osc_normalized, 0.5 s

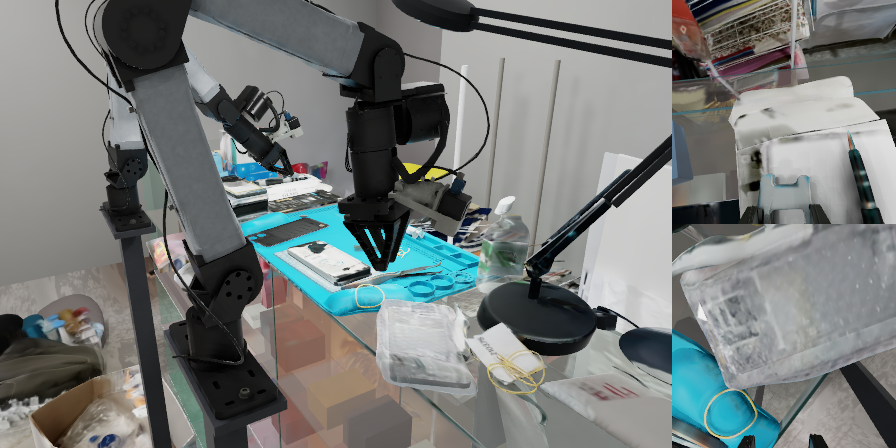R 221 -338 103, 7 -12 -99, -85 -52 1, 27. L 403 335 51, 70 -7 -71, -10 -99 -1, 27. Camera -141 -825 371, 48 81 -34, 86 -51 0

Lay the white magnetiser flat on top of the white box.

[0.000, 0.000, 0.000, 0.000, 0.000, 0.000, 0.39, 0.003, -0.002, 0.003, 0.000, 0.000, 0.000, 0.68]
